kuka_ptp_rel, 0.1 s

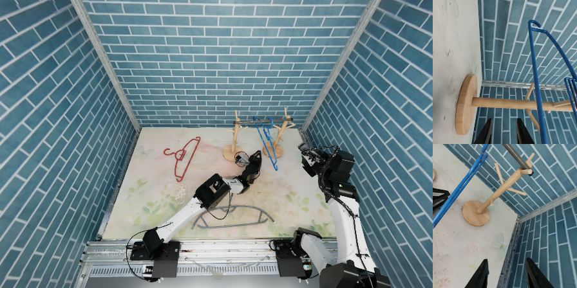R joints -17 51 48 -22 -16 -52, 318 -354 281, 91 0 -42, 30 -70 65, 37. L joints -53 165 115 57 -27 -96, 481 -210 68, 90 -43 10, -1 19 98, 25. Camera -124 65 892, 63 -2 -77, -2 -100 2

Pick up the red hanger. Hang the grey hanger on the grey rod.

R: GRIP(37.6)
L: PTP_REL {A1 0.03, A2 -1.81, A3 -3.77, A4 2.10, A5 0.03, A6 0.00}
L: GRIP(25.5)
